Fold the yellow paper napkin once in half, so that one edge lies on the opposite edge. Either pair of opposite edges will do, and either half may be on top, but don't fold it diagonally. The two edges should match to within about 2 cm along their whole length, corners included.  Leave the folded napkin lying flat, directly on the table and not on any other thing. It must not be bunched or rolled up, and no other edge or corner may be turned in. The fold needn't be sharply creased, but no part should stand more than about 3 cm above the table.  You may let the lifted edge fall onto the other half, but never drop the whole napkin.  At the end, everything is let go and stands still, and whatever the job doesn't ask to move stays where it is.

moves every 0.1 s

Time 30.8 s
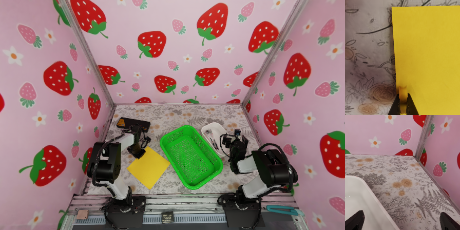C550 R596697372535521591593483468096 L439723348499600500577501436008

L499508493498498500492
L498498493498498500492
L497488493498498500492
L493471492498498500492
L489456495
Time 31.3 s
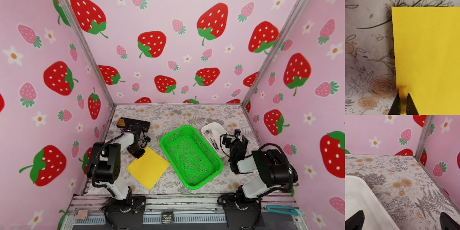C550 R596697372535521591593483468096 L439719347499600499577500437008

L479446496
L471446491
L464457485497499500492
L462466482496501500492
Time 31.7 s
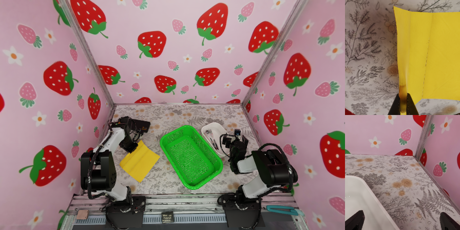C550 R596697372535521591593483468096 L429703349499600502580502440008

L475481483495502499492
L489491487496503499492
L499496492498503499492
L500498495
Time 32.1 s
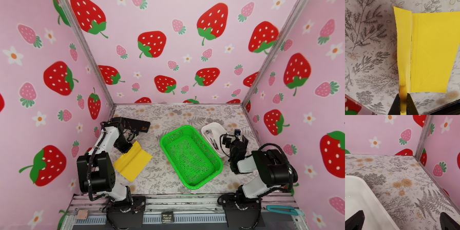C550 R596697372535521591593483468096 L424700346499600498579500439008

L500498497
L500498498
L501498498
L501498498
L501498498
L501498498
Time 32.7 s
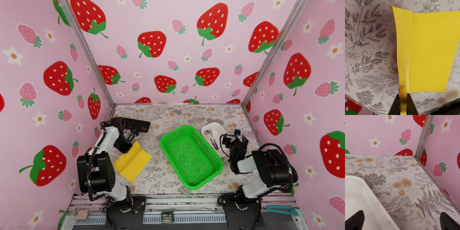C550 R596697372535521591593483468096 L424700346499600498578499438008

L501498498
L501499498
hold
hold
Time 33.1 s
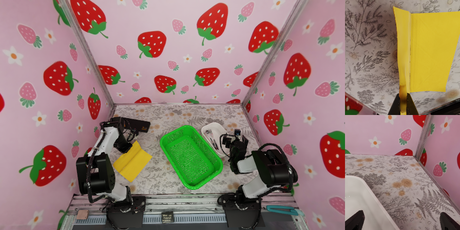C550 R596697372535521591593483468096 L424699346499600500578500438008

L500502499
L500502498
L508498492502499504492
L517495486505499508492
L526497479510499513492
L529501477513497517492
